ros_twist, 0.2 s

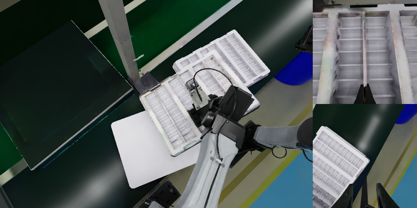R 182 -490 247, 24 -33 -91, -81 -59 0, 37. L 226 -114 149, 52 -19 -83, -5 -98 19, 4. Camera 169 97 733, 22 -14 -96, -54 -84 0

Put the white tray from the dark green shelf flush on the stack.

right_twist: {linear: {x: 0.000, y: 0.000, z: 0.000}, angular: {x: 0.00, y: 0.00, z: 0.00}}
right_gripper: {position: 0.038}
left_twist: {linear: {x: 0.015, y: -0.132, z: 0.000}, angular: {x: -0.10, y: -0.06, z: -0.21}}
left_gripper: {position: 0.000}
